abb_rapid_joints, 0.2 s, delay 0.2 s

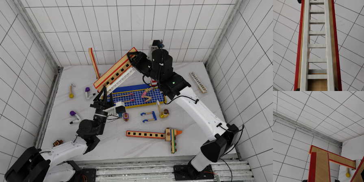R joints 35 94 102 -16 -5 60, 419 2 428, 76 63 -15, 21 -46 -86, 31. L joints -42 72 25 70 -25 78, 314 118 316, 90 -24 36, 22 -46 -86, 31. Camera -99 -2 933, 55 -2 -83, -4 -100 0
T_ROB_R: MoveAbsJ [34.8,94.5,102.0,-15.8,-5.2,60.0], vmax, fine, tool0;
T_ROB_R: g_MoveTo 30.6;
T_ROB_L: MoveAbsJ [-41.6,71.5,24.9,70.1,-25.2,77.6], vmax, fine, tool0;
T_ROB_L: g_MoveTo 31.0;

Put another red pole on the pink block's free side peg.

T_ROB_R: MoveAbsJ [34.8,95.5,102.5,-15.6,-5.2,60.0], vmax, fine, tool0;
T_ROB_R: g_MoveTo 29.9;
T_ROB_L: g_MoveTo 0.0;
